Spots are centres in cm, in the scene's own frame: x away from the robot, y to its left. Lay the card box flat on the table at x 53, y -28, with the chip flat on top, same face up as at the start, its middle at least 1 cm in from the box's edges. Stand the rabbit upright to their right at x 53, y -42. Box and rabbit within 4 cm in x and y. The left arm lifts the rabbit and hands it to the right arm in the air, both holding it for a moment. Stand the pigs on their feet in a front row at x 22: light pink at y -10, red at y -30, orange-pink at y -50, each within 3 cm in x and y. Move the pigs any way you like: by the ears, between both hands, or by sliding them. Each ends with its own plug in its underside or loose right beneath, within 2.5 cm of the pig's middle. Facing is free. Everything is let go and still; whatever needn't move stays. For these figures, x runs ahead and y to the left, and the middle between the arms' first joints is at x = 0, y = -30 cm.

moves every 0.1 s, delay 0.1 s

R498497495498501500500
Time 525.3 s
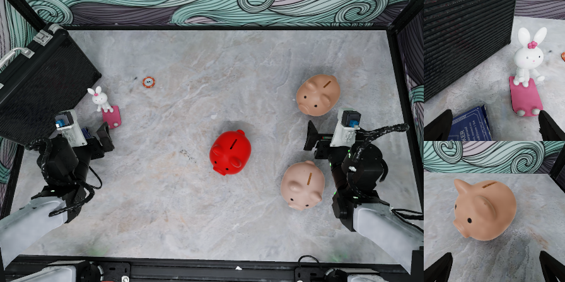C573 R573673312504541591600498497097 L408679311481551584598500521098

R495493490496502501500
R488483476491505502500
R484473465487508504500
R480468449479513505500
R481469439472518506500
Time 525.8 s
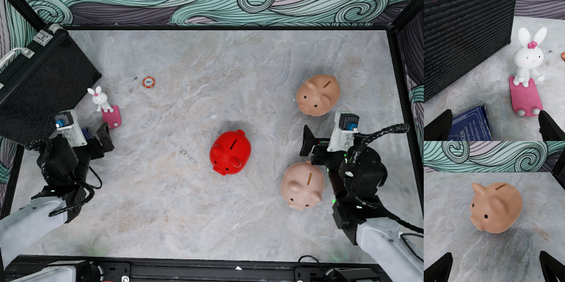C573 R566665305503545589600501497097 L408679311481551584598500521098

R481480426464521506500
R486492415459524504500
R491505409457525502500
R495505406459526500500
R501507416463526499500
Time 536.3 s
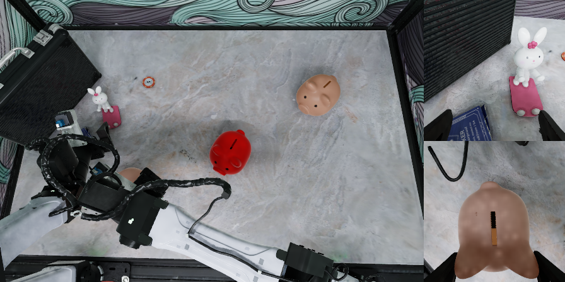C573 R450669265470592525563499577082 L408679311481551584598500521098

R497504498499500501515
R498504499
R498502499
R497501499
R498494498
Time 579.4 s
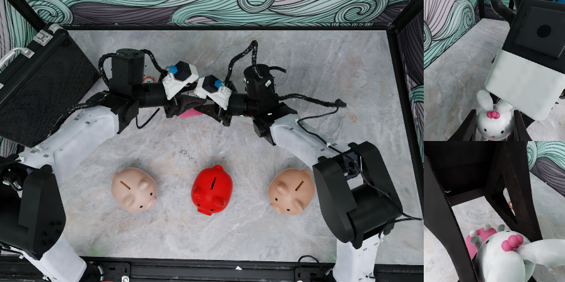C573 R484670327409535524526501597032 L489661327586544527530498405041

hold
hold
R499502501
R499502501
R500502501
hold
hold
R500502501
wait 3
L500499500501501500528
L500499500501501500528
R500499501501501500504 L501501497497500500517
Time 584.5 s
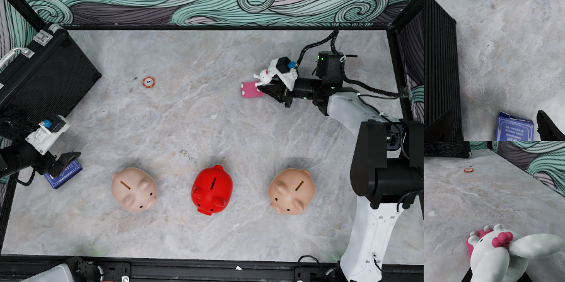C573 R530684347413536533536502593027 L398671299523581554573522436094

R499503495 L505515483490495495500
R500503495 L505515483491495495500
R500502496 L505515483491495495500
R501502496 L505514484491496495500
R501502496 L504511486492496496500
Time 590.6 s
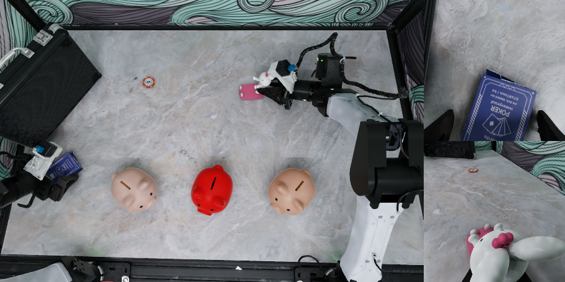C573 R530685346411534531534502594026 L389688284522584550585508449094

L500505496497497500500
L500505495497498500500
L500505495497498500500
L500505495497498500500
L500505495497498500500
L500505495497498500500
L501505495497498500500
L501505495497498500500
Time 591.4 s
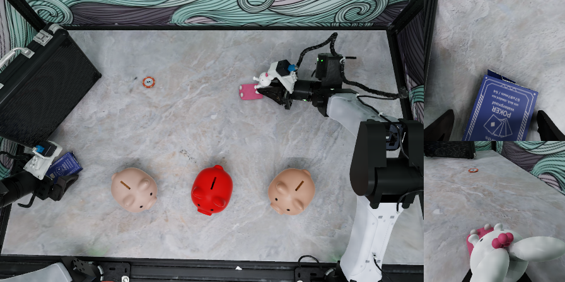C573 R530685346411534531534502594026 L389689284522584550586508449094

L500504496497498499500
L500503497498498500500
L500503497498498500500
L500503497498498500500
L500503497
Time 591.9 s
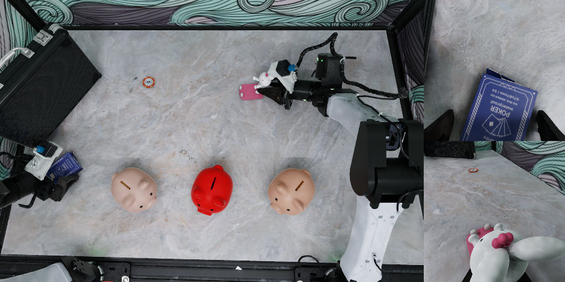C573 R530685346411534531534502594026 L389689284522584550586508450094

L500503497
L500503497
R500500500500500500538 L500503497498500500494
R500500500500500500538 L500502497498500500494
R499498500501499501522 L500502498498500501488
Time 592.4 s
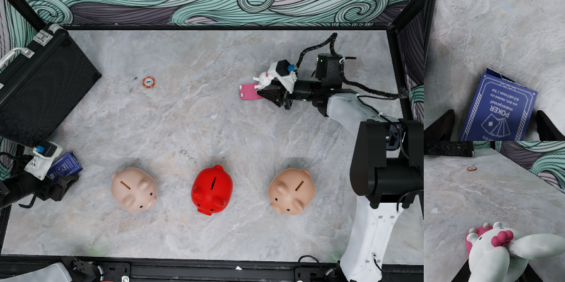C573 R530686346412536532535502594062 L390689284522584549587506451089

R499496500 L498502498499500501488
R499496500 L498502499499500501488
R498496499 L497501499499500502488
R498496499 L498501499499500501488
R498496499 L497501499499500502488
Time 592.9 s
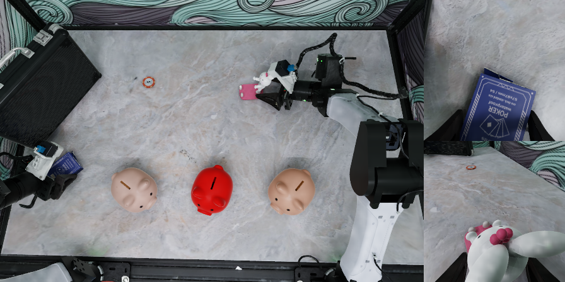C573 R530686346412536532535502594063 L390689284522584549587505451072

R498495500 L496501499499500502488
R498495500 L497501499499500502494
R498495500 L497501499499500502494
R504493498 L498495498499500502494
R510490496 L500489497499500502504
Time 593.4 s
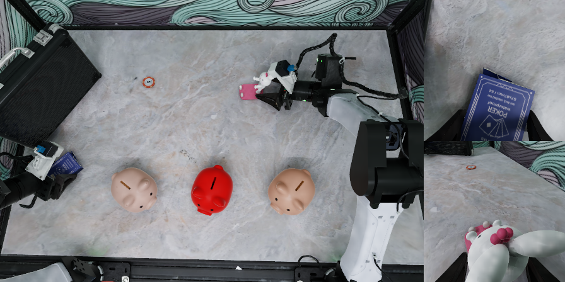C573 R530686346412536532535502594063 L390689284522584549587505451070

R524483490 L506473495
R537475486502498502500 L512457495
R546462483502498503500 L527453508501501500504
R548448482504497503500 L538456521
R544436484506495503500 L553474532500500497504
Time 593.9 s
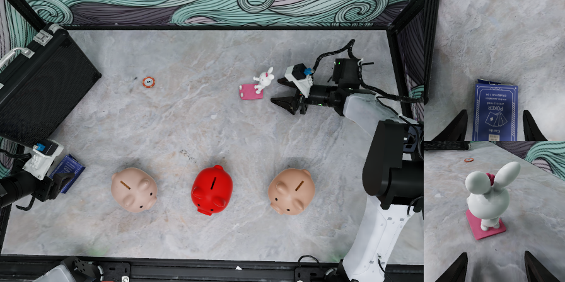C573 R546685341414539533538506592063 L398678285521585548585509448060

R540430486507494504500 L558486537498498496504
R532434487506494504500 L557490545499495497504
R525440485504494505500 L554489553501493498504
R514452484502495505500 L553488558503492499504
R507461486502496505500 L554487560504492499504
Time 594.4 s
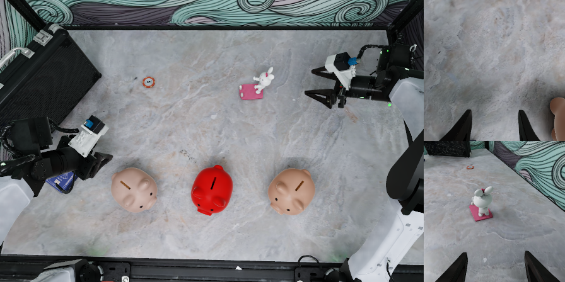C573 R563668340414539534537500593063 L426678297527587541581502442049

R499474488501496505500 L555487561505492498504
R496477492501497505500 L556487561505492498504
R497477497503498505500 L557487561504493498504
R497479499503499505500 L559487560504494498504
R497480500504499505500 L560488559504495497504
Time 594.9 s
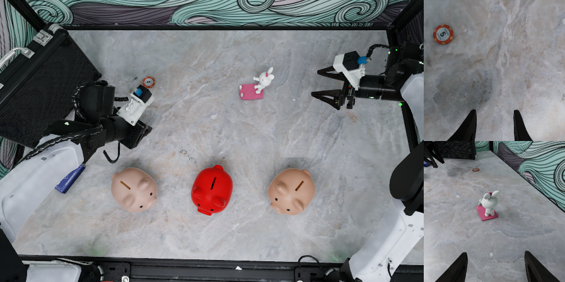C573 R564666337413539531535503594063 L450677314527587541582502442040

R496480501504499505500 L560490554502495497504
R496480501504499505500 L560493551501496498504
R497480501504499505500 L560494550500496498504
R497480501504499505500 L555495544499497499504
R497480501504499505500 L549497539499497499504
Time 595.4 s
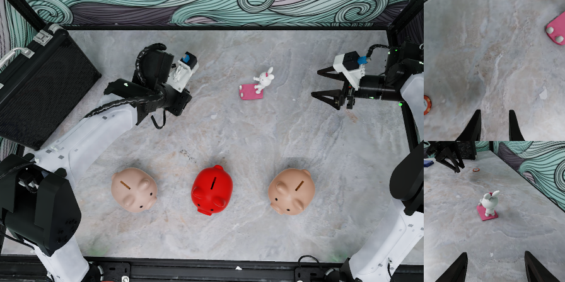C573 R564666337413539531535503594063 L481675337530585544582501443028

R497480501504499505500 L535508528498497500504
R497480501504499505500 L524519520498498501504
R498482501503499504500 L509529510497498501504
R498486500503499503500 L501531507498498501504
R499490499 L499523506500498500504
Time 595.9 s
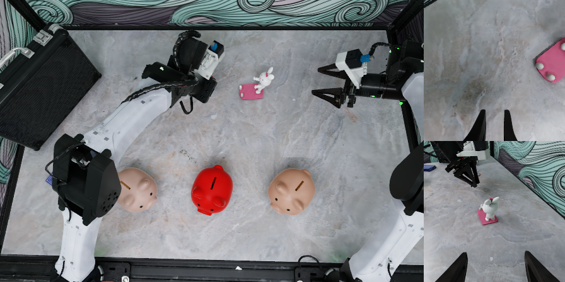C573 R563663338412535531534501594063 L492683343529586541582499443017

R499495499 L500518507502499499504
R499496499 L500515508502499499504
R499496499 L500514508502499499504
R500496499 L500511508502499499504
R500496499 L500507507502499499504
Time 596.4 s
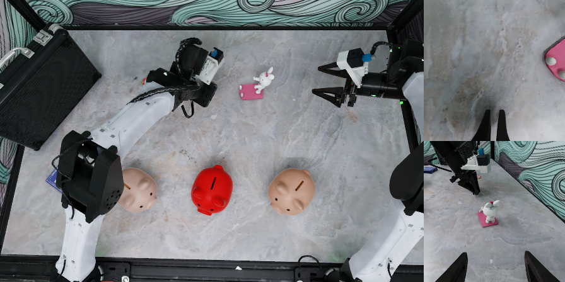C573 R563662337411534531533501594063 L492687343529586541582499443007

R500496499 L500505507502499499504
R500496499 L500504507502499500504
R500496499 L500504506501499500504
R499496499 L499504506501499500504
R499496500 L499504506
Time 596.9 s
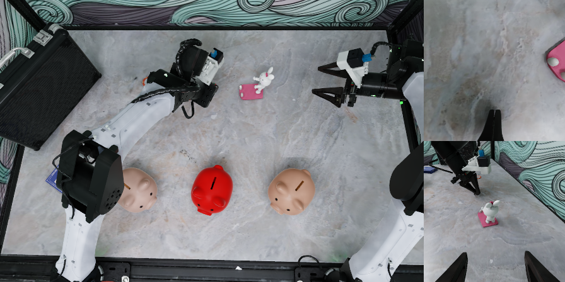C573 R563662337411534531533501594063 L492688343529586542583499444000

R500496500 L499504506
R500496500 L499504506
R500496500 L499503506
R500496500 L500502506
R500496500 L501499505
R500496500 L502496506
R500496500 L502496505
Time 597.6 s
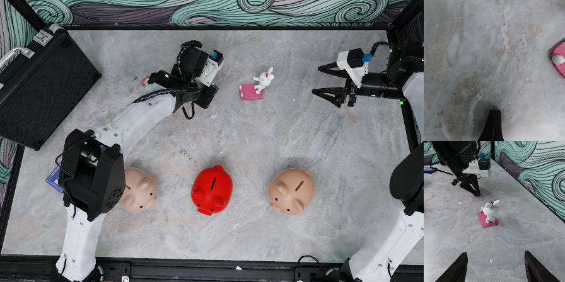C573 R563662337411534531533501594063 L492690344528587541583499444000

R500496500 L502496506
R500496500 L501496506
R500496500 L501495506
R500496500 L501496506
R500496500 L502496505
R500496500 L502496505
R500496500 L502496505
R500496500 L501496506
R500496500 L501496506
R500496500 L501496505
R500496500 L502496505
R500496500 L501489503502500499540
R500496500 L500482502502500499540
R500496500 L496466497502500499540
R500496500 L493449493502500499540
R500496500 L477442481502500499540
R500496500 L463438472504499498527
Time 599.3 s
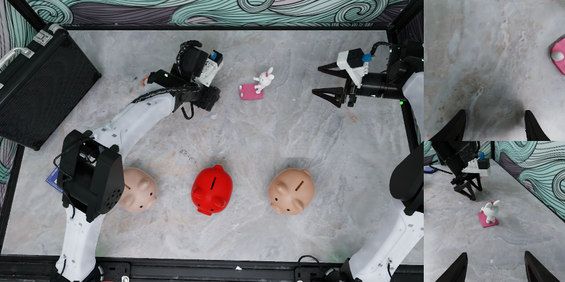C573 R563662337411534531533502594063 L490686341527588540583499444082

R499496500 L443446461504499498512
R500497500 L432457459504499498500
R500496500 L430466458505500498500
R500496500 L433470457505501497500
R500497500 L437471456506502497500
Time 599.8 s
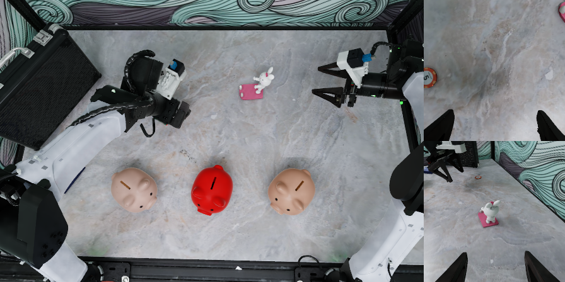C573 R563662337411534531533502594063 L462675323523589540587500450094

R500496500 L439471456506503497500
R500496500 L439475455506504497500
R500496500 L439480453505504497500
R500496500 L439487450504505498500
R500496500 L441493447502506498500
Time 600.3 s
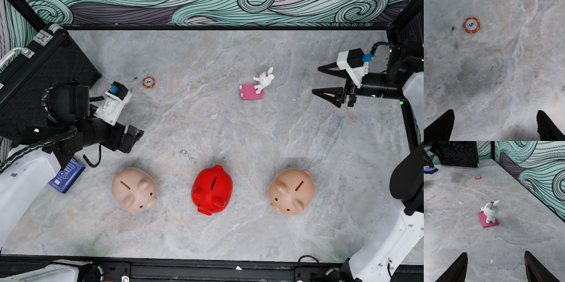C573 R563662337411534531533502594063 L432669306522586545589501455094

R500496500 L443498446502507498500
R500497500 L445501445501507498500
R500496500 L447502444501508498500
R500497500 L450502445502509498500
R500497500 L457502449502510497500
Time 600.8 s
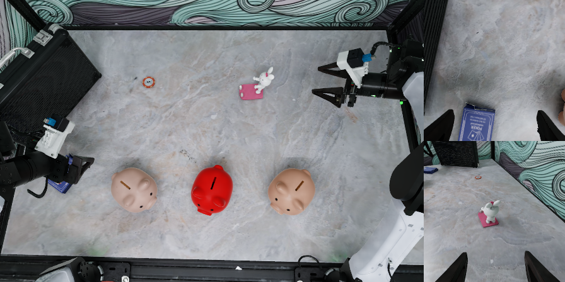C573 R563662337411534531533502594063 L404670289519587546592501460094

R500497500 L465503453503511497500
R500497500 L478508466503512497500
R500497500 L487512477503512496500
R500497500 L500511491504511497500
R500497500 L508508499504508497500
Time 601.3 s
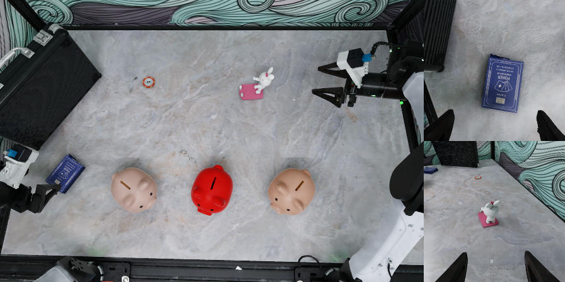C573 R563662337411534531533501594063 L385676274521588543590500457094

R500498500 L510502502505506497500
L510499502504504497500
L509497502504503496500
L510497501504503496500
L510497500503503496500
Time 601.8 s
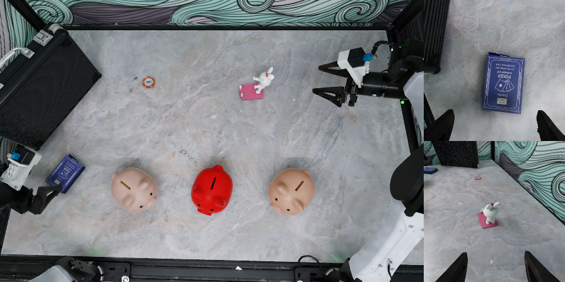C573 R563661337411534531533501594063 L385677274521587544589502455094

L511497500503503496500
L511497500503503496500
L511497500503503496500
L511497500503503496500
L511497499502502496500
L510497499502502496500
L510497499502502496500
L510497499502502495500
L510497499502502496500
L510497499502502496500
L510496499503502496500
L510496499503502496500
L510496499503502496500
L511496500503503496500
L511496500503503496500
L511496500503503496500
L510496499503502496500
L510496499503502496500
L509496499502502496500
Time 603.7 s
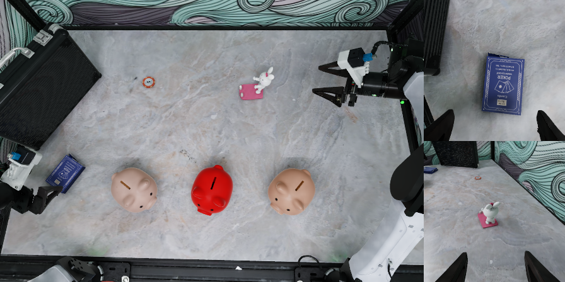C573 R563661337411534531533500594063 L386678274522587545589501454094

L509496500502502497500
L508496499502502497500
L508496499502502497500
L509501500502500497500
L511505502501500497500
L512513506501499497500
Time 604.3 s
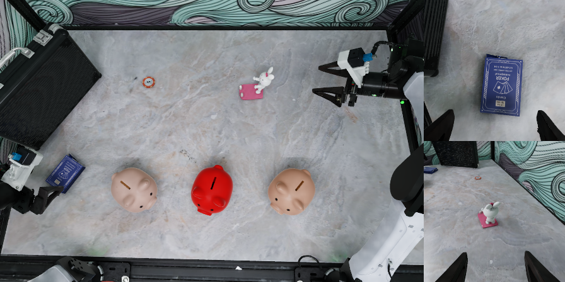C573 R563661337411534531533500594063 L387679274523586545589501454094

L511517510502498498500
L510519511502497498500
L506513508502497498500
L502508509502497499500
L501507509
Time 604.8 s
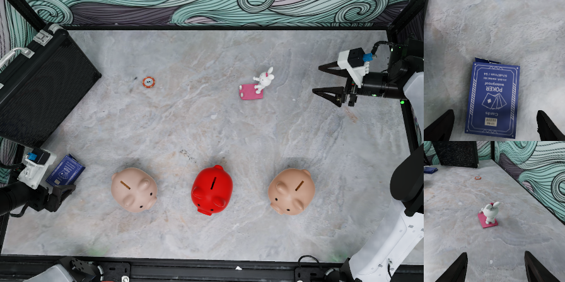C573 R563661337411534531533500594063 L390685276524586546589500454094

L504508507
L505509505
L504508505
L503505504
L503505503
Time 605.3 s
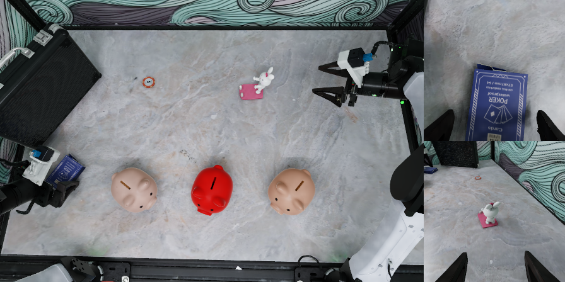C573 R563661337411534531533500594063 L391689279523585547589500455094

L503506503
L503506502
L503504500
L502502499
L502501498
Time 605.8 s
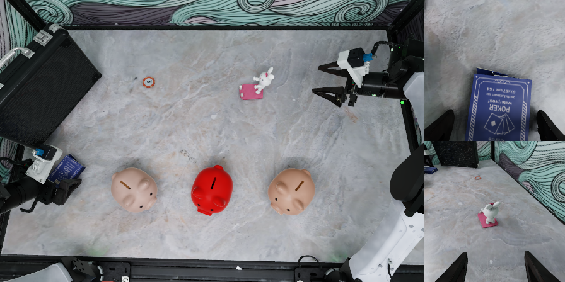C573 R563661337411534531533500594063 L391690281523585548590500456094

L503501498
L503501498
L503501498
L503501497
L503501497
L503501497
L502501497
L503501497
L503501497
L503501497
L502501497
L502501497
L503501497
L502501497
L502501497
L502501497
L502501497
L502501497
L502501497
L502501498
L502501497
L502501498
L502501498499500500493
L502501498499500500493
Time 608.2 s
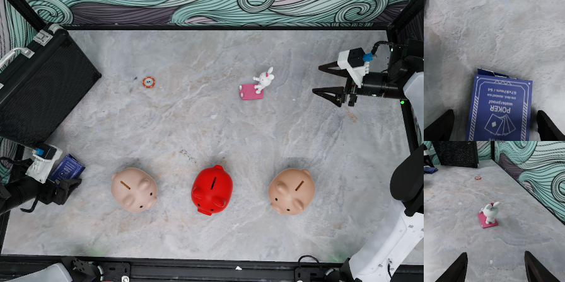C573 R563661337411534531533500594063 L391690281523585548590500456092

L501501498499500500486
L500501499499500501486
L498500500500500502486
L496500500500500502486
L496500500500500503486
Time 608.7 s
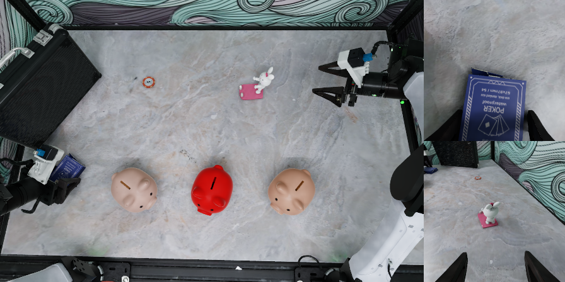C573 R563661337411534531533500594063 L393690280525584547590497456067

L495500501500500503486
L495500501500500503486
L495500501500500503493
L495500501500500503493
L495500501500500503493
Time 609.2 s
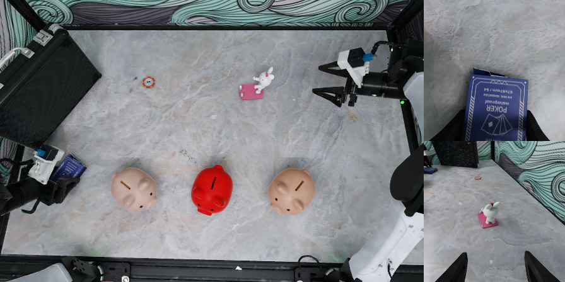C573 R563661337411534531533500594063 L393690280526584547590497456065

L495500501500500503490
L495500501
L495500501
L496500501
L496500501
L496499501
L496500501
L496500501
L496500501
L498493500
L499487499
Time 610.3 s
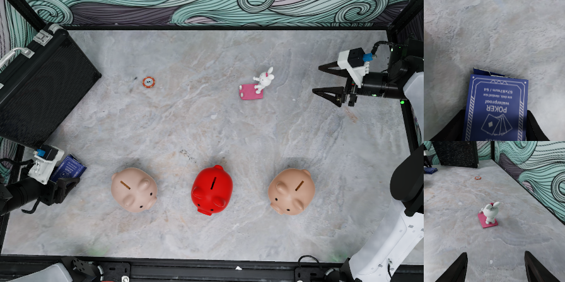C573 R563661337411534531533500594063 L393690280525584547590497456065

L505471498
L513457498
L531452511502501498490
L544456523503501496490
L559472535501500494490
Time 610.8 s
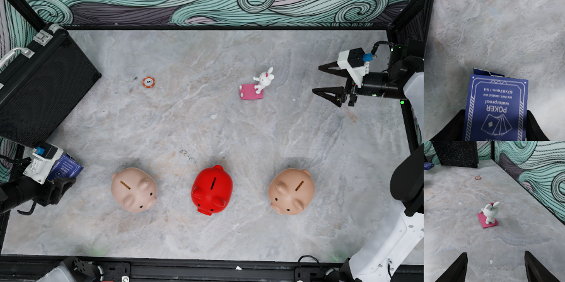C573 R563661337411534531533500594063 L396681280519587546588505454065

L563484542500497492490
L563487550501494493490
L559486558503492494490
L558485563505491495490
L559484565506491495490
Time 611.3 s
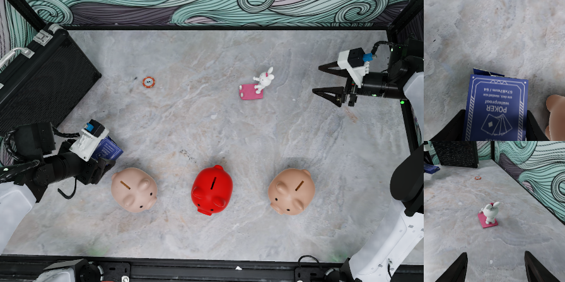C573 R563661337411534531533500594063 L424679292524589540585501447065

L561484565506492495490
L562484565506493495490
L563484564506493495490
L565485563505494494490
L566486561505495494490
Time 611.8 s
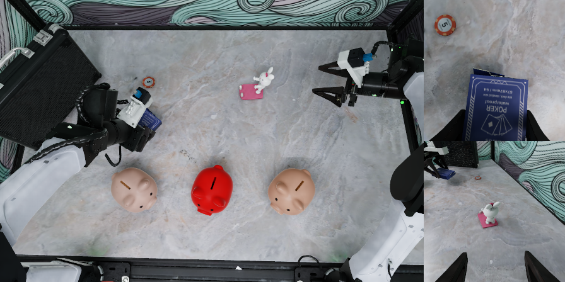C573 R563661337411534531533500594063 L449679313522588541585503448065

L566487559504496494490
L566489554502496495490
L566490551500497495490
L561493546500497495490
L555495540499498496490
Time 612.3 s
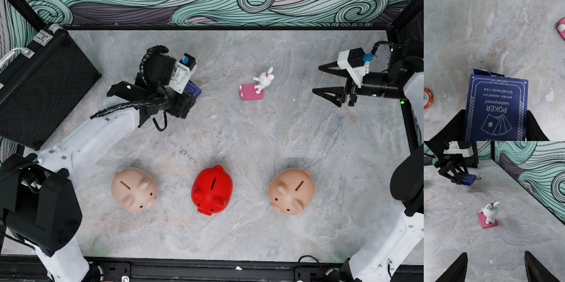C573 R563661337411534531533500594063 L477677335524586545585503448065

L540506528498497497490
L530515520497497497490
L516524508497498497490
L509527504497498497490
L506520504499498496490
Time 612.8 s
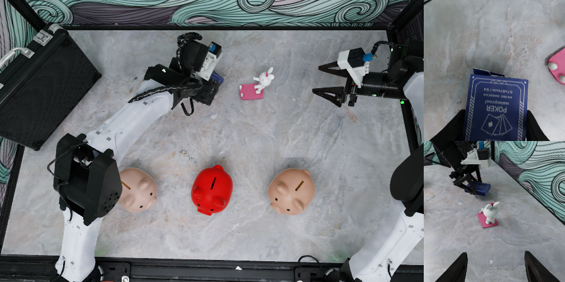C573 R563661337411534531533500594063 L490685344523587543586503448065

L507515505501499495490
L508512506502499495490
L508511506502499495490
L508507507502499495490
L508503506501499495490
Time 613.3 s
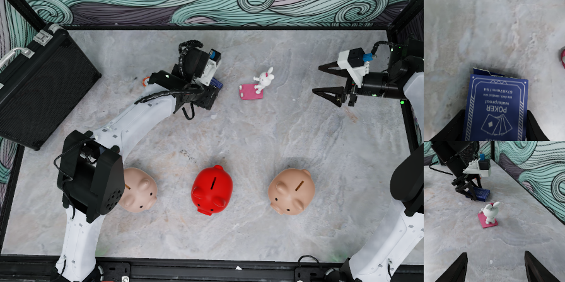C573 R563661337411534531533500594063 L490689344523587544586503449065

L508503505501499495490
L507503504500499495490
L507502504500500495490
L507503504500500496490
L507502503500500496490
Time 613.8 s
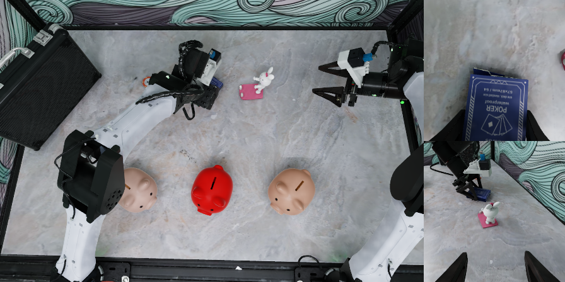C573 R563661337411534531533500594063 L490689344523587544586503449065

L508502503500500496490
L507502504500500496490
L507503504500500496490
L507502504500500496490
L507502504500500496490
L507502504500500496490
L507502504500500496490
L507502504500500496490
L507502503500500496490
L505502502500500497490
L504502501
L503501500
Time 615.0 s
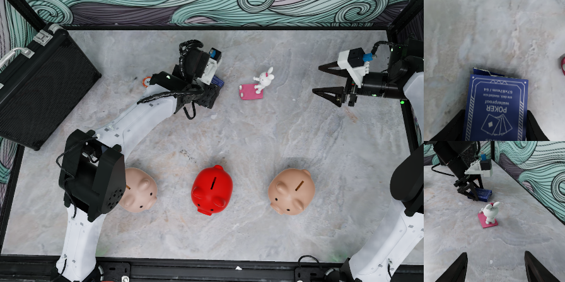C573 R563661337411534531533500594063 L491690345524586546586502450065

L503501499
L502501499
L502501499
L502501499
L503501499
L503501499
L502501499499500499528
L502501499499500499528
L502501499499500499519
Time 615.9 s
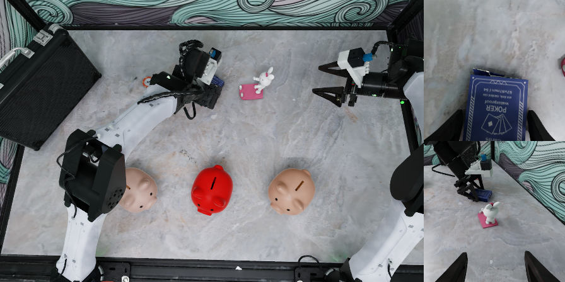C573 R563661337411534531533500594063 L491690346525585546587502450091

L502501498
L502501498
L501501498
L501493497
L501486497
L500468495
L499451493
L490446493499501499493
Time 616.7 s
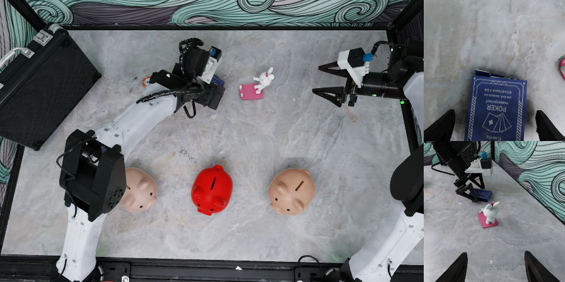C573 R563661337411534531533500594063 L491687346524586545587501450092

L480444492500502499493
L457454493500504499486
L436464496500505499486
L415478498499505501486
L409488498498507501490
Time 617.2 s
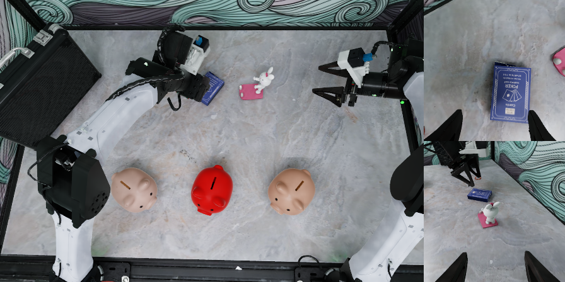C573 R563661337411534531533500594063 L479677345526587543586500449072

L420490496499509501495
L432488493499512501500
L450487492500512500500
L461488493500512500500
L479490494501510499500
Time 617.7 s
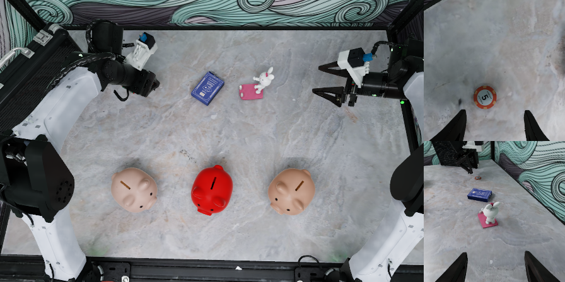C573 R563661337411534531533500594063 L445679348525589539584500446065

L492494495501508499500
L501493496501506499500
L503493496501505499500
L503493496500504498500
L503493496500503498500
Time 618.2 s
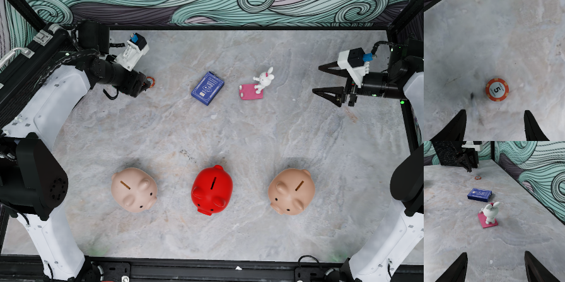C573 R563661337411534531533500594063 L442679348526589538582501443065

L503493496500503498500
L503493496500503499500
L502493496500503499500
L502493496
L502493496
L502493496
L502493496
L502493496
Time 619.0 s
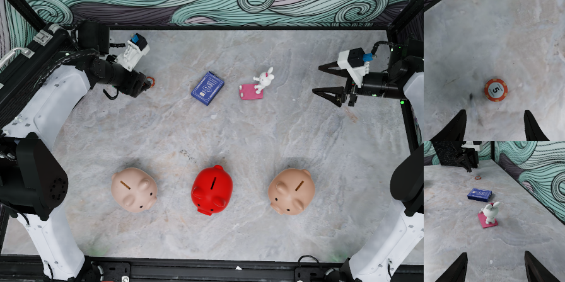C573 R563661337411534531533500594063 L442679348527589538581500441065

L501493497
L501493498
L500493499
L500493500
L500493500
L500493500
L500493500
L500493500
L500493500
L500493500
L500493500
L499493501
L500493501
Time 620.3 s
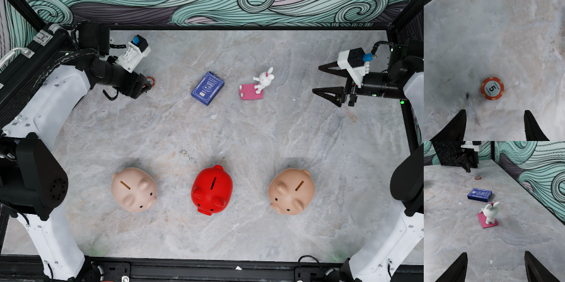C573 R563661337411534531533500594063 L443679347528589536580499440065

L501499504
L502505508
L504516513
L507527517
L506535514
L504539509
L503536504
